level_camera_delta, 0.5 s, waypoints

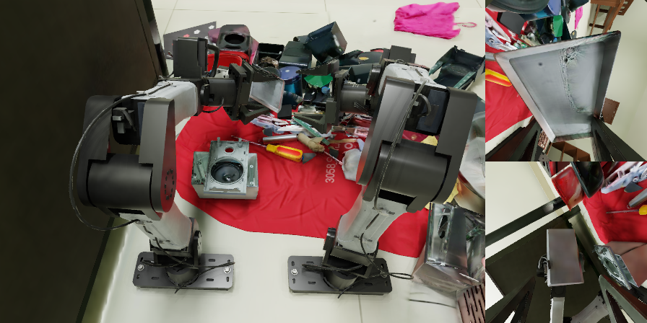R 114 488 546, -89 23 38, 2 88 -48, 91. L 48 494 560, 92 28 29, 19 -93 32, 69. Camera 705, -1 80 61, 100 2 0

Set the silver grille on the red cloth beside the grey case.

R489497496492497515501 L519478455477515477482
